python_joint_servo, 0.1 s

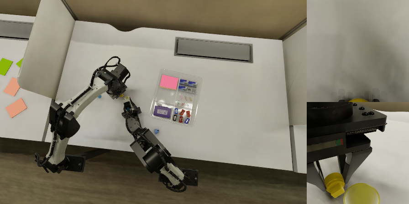R joints 48 130 44 74 22 3, 376 13 40, 89 42 -18, 43 -90 2, 22. L joints -30 142 124 -71 1 -79, 416 73 17, -1 -1 -100, 77 -64 -1, 25. Camera 199 -153 883, 21 2 -98, 11 -99 0
right.servo_j([0.838, 2.267, 0.767, 1.295, 0.391, 0.058])
right.gripper.move(0.022)
left.servo_j([-0.517, 2.486, 2.156, -1.245, 0.011, -1.387])
left.gripper.move(0.025)

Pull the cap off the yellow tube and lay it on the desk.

right.servo_j([0.839, 2.267, 0.767, 1.295, 0.391, 0.058])
right.gripper.move(0.016)
left.servo_j([-0.517, 2.486, 2.156, -1.245, 0.008, -1.388])
left.gripper.move(0.020)
